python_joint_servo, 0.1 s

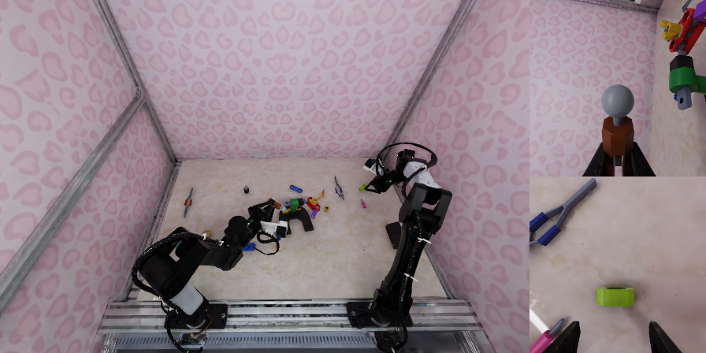R joints -22 137 119 -58 -27 -62, 510 -426 58, 36 35 -86, 69 -72 0, 56. L joints -38 91 23 69 1 82, 327 45 182, 78 -63 1, -9 -13 -99, 20. Camera -133 67 872, 66 0 -75, -1 -100 -1
right.servo_j([-0.383, 2.396, 2.078, -1.008, -0.472, -1.088])
right.gripper.move(0.056)
left.servo_j([-0.662, 1.589, 0.405, 1.204, 0.020, 1.426])
left.gripper.move(0.020)

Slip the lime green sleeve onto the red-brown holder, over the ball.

left.servo_j([-0.678, 1.550, 0.377, 1.326, 0.022, 1.424])
left.gripper.move(0.000)
